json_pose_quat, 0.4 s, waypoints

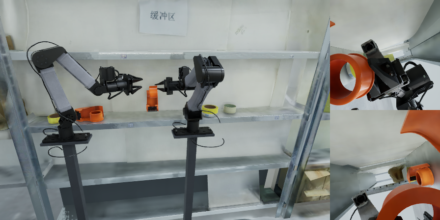R 245 -147 200, 50 86 -12, -21 -1 -98, 19. L 198 -46 233, 45 -89 1, -27 -13 95, 45. Camera -841 -55 435, 94 -12 -33, -13 -99 0
{"right": {"position": [0.245, -0.147, 0.200], "rotation": [0.652, -0.702, 0.260, -0.116], "gripper": 0.019}, "left": {"position": [0.198, -0.046, 0.233], "rotation": [0.658, 0.701, 0.060, 0.268], "gripper": 0.045}}

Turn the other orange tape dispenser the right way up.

{"right": {"position": [0.241, -0.146, 0.231], "rotation": [0.705, -0.667, 0.236, -0.048], "gripper": 0.000}, "left": {"gripper": 0.046}}
